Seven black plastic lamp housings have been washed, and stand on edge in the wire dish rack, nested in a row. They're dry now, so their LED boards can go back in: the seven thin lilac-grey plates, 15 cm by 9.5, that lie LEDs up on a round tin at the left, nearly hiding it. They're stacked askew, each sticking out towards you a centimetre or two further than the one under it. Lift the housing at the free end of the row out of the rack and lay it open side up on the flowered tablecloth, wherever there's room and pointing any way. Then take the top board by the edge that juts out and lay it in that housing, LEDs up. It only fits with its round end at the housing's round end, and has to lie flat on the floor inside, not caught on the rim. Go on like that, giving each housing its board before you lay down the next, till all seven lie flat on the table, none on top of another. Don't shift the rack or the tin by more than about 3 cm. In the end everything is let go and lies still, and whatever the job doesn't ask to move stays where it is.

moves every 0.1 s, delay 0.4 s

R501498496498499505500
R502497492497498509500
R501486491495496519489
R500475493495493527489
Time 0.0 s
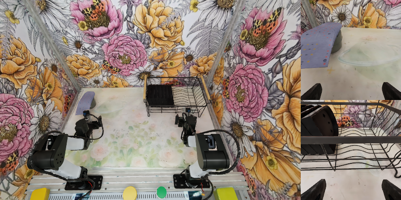C551 R559702382506537593600498494093 L397702378493534594600497509093

R495468495493490534479
R490464497491487539485
R485464495488485543481
R482464492485484545488
R481463491484484546491
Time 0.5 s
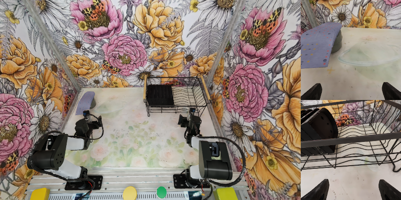C551 R563697379497541591598517495076 L397702378493534594600497509093

R481460491483484547500
R483455497483483548500
R485452503483483548500
R484453523485481545500
R482453540488480541500
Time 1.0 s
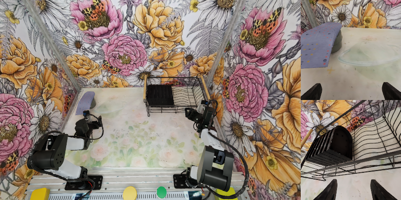C551 R563681380466542584579561501055 L397702378493534594600497509093

R481472549491484531500
R481491548493489522500
R475506540496492514500
R476510539499494508500
R480508533502496504500
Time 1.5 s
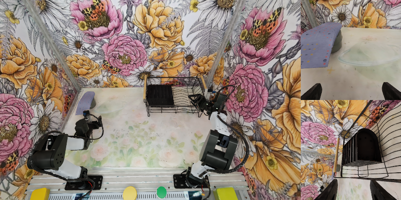C551 R563666395437529572541591499055 L397702378493534594600497509093

R484505529504498501500
R491498519505500500500
R496491513505500499500
R499488508505500499500
R499489506504500500500
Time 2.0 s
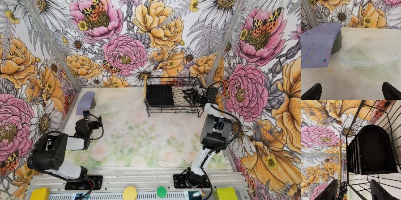C551 R554675409429527565530595494055 L397702378493534594600497509093

R499491505503499500500
R498492505
R498493504
R498493504
R498493504
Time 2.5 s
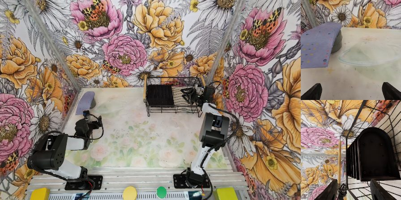C551 R553675411429525566530595496055 L397702378493534594600497509093

R498493504
R498493504
R498494503
R498497502
R498499500
R497500500
R497500500
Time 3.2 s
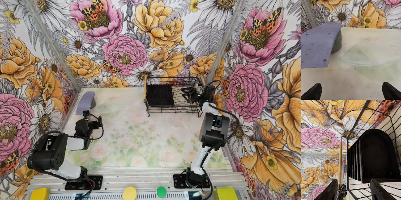C551 R554673412429525567531595498055 L397702378493534594600497509093

R497500499
R498500499
R498500499
R498500500
R498500500
R498500499
R498499499
R498499499
R493504505
R489508510
R481517521501498500500
R476523528
R473524533502499499500
R471522533
R475512529503501499500
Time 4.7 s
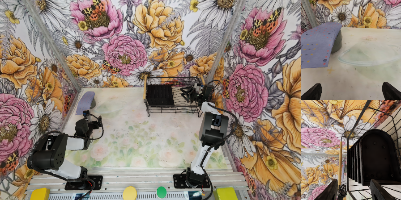C551 R551676414428524565530595498055 L397702378493534594600497509093

R479505524504501499500
R484500518504502499500
R487499514503502499500
R492499509502502500500
R497499506
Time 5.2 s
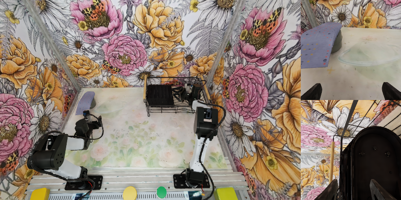C551 R538687425426525562531595498055 L397702378493534594600497509093

R501500504
R504501503500502499500
R503502502
R503501502
R503501502
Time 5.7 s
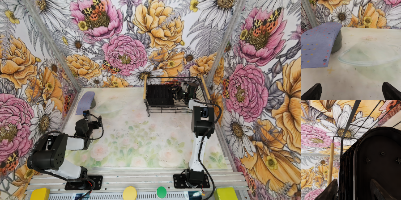C551 R534687428426525563531595499055 L397702378493534594600497509093

R503501502
R502501501
R502502501
R502502501
R502502501
R502502501
R502502501
R502502501
R502502501
R502502500
R501502500500500500460
R501502500500500500460
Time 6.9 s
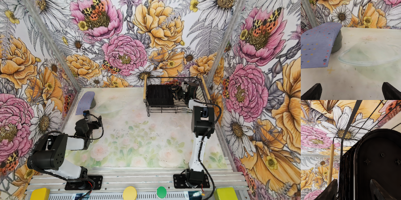C551 R535687428427525564531595499055 L397702378493534594600497509093

R501502500500500500464
R501502500500500500484
hold
hold
hold
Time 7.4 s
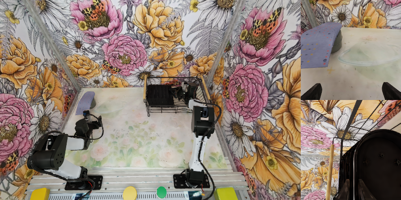C551 R535687429427525564532595499004 L397702378493534594600497509093

R509492499502499500497 L496496499499503503500
R518484498504498500497 L492493499498506506500
R520473496507496498497 L485490495495513511486
R521463496510496496497 L481484492494519515486
R503452495519493488497 L481480488494528519473
R484444493527491482497 L485481484493535520481
R471435491533489477497 L490485477494540519485
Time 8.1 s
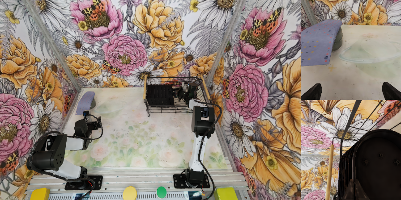C551 R538686429427525564532595500004 L394704376494538592600501506087

R463426489538488475497 L495486472495542517494
R459421489541488474497 L498485469501542514500
R459422488542489474497 L499483469506541511500
R457429487541489474497 L498479474516538512500
R454435486540489475497 L498479480522535513500
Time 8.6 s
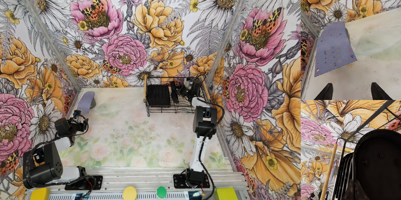C551 R536677429426524563548585524004 L379697370510546588595522478057

R444439483540487475497 L503487487525530514500
R437440480540486476497 L507491494526525515500
R427449478538484478497 L510493502525521515500
R422458478535483480497 L510494506523517515500
R419467477531484483497 L509497507520513514500
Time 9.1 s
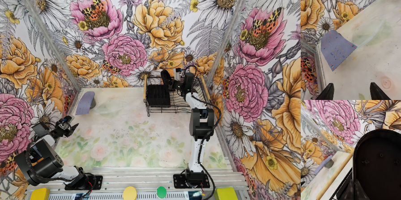C551 R518660428422519559560548564004 L371693362534539586576543451056

R419478478526485484497 L508499508518510513500
R420498480518488486497 L506501510516508513500
R421511482512491487497 L506503512514507513500
R425525482501496487497 L506502511513506511500
R428532483493500487497 L507502509511505510500
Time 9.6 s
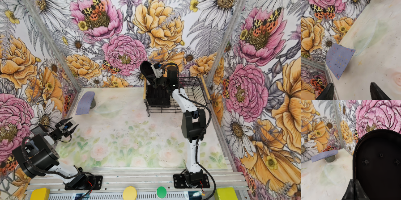C551 R484645419412515545546502589004 L371694364541527587557567452056

R440544484484508486497 L505500504508503507500
R450555486478515484497 L504498502505502504500
R468566489474523481497 L499493504504502503500
R482571494473529480497 L496490506504501503500
R501573496476534478497 L497491506503501502500
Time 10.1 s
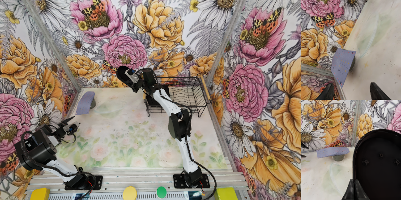C551 R450655411411528536535492593004 L373696369542522588544580460056

R513571498480536476497 L497492505502501501500
R523557500487534477497 L498494504
R526542503494531480497 L499496503
R531539500496526480497 L499496503
R532540499497522481497 L499497503
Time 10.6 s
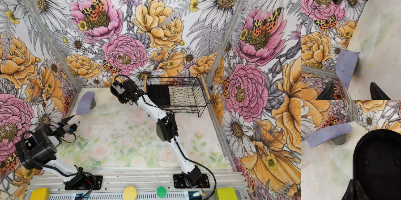C551 R439684405435562544559505580004 L372694370541520589541584463056

R523532500500515488497 L500497503
R513527502501510494497 L500497503
R505513502502506499497 L500497503
R498489505506504504497 L499497503
R497484504505503503497 L499497502
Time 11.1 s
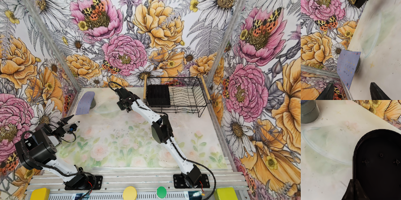C551 R448701404465577553578493562004 L372694370541519589540584463056

R502489498502503501497 L500497502
R502485498502503501497
R501485497502503501497
R501485498502503501497
R501485497502502501497
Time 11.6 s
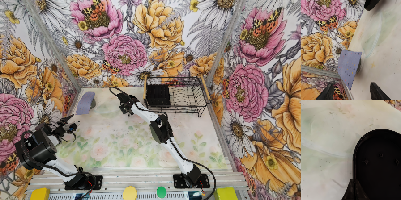C551 R450709404470580553580490560004 L371693370541519589540584464056

R501485497
R501485497
R501485497
R500484497502502501497 L501502499
R500484497502502501497
R500483498502502501497
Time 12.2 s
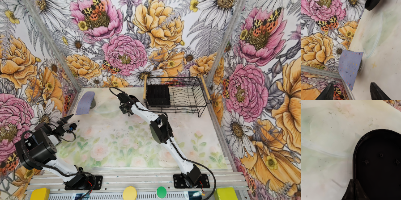C551 R450710404471580553580490559004 L371693371541519589540584464056

R500484498502502501497
R500483498502502501497
R500483498502502501497
R500483498502502501497
R500483498502502502497
R500483498502502502497
R497482498503502505497 L504504501503502503500
R495481498503501508497 L506508502505502507500
R498481500503502509497 L507510507510503513500
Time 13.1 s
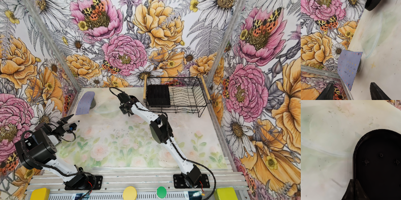C551 R450710404471580553580490559004 L371693370541519589541584463056

R500476502504503511497 L507509512515503519500
R499474505505503511497 L504504518519502523500
R498476506506503511497 L500497523523501527500
R495485506505502509497 L497492522522499525500
R497495505504501507497 L494489521521498524500
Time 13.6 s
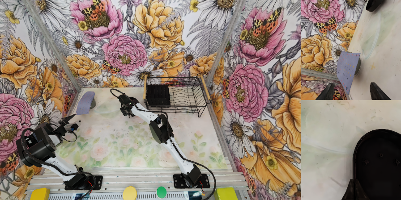C551 R451715402471581551581492558004 L373696373544517588534588466056

R498491505503501506497 L493489517518496520500
R498489504503501505497 L494491514516496518500
R500490501501500502497 L495493512513496515500
R501492499500499501497 L496494512512496514500
R501492499 L495494509510495511500
